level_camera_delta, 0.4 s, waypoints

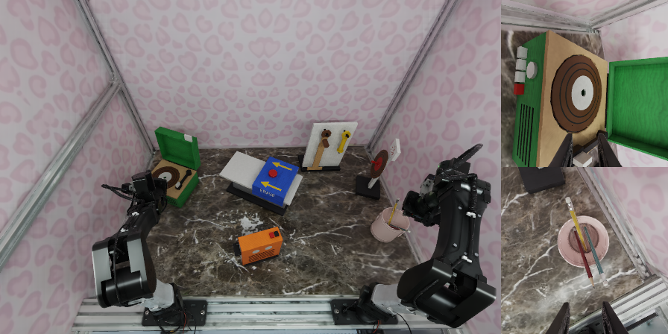R 510 660 345, 14 97 22, 84 0 -54, 31. L -356 751 527, -18 56 81, 18 -79 58, 24. Camera 887, 0 77 64, 100 0 0

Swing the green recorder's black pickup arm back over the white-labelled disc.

R500500500500500500499 L502485489487533529501
